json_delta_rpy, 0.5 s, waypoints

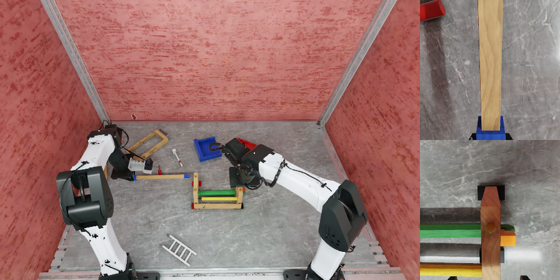R 311 -78 132, 26 2 -97, 2 -100 -1, 45. L 357 351 97, 0 -13 -99, -100 -2 0, 17. Camera -101 51 885, 63 -2 -77, -1 -100 1

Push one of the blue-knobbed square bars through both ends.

{"right": {"position": {"x": 5.7, "y": -1.6, "z": -20.5}, "rotation": {"roll": -0.3, "pitch": 0.2, "yaw": 0.8}, "grip": 0.49}, "left": {"position": {"x": -0.7, "y": -2.8, "z": -8.0}, "rotation": {"roll": 0.1, "pitch": -0.4, "yaw": 0.3}, "grip": 0.00}}
